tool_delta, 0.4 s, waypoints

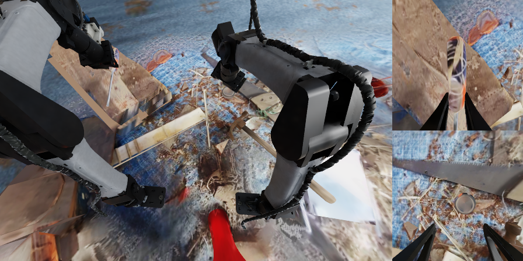R 120 455 401, 15 91 37, 79 12 -61, 83. L -327 366 414, -4 91 41, 99 -3 16, 27. Camera 554, -3 93 37, 100 3 0

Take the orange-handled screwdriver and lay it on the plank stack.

R495510511485503505501 L489487528502495503473
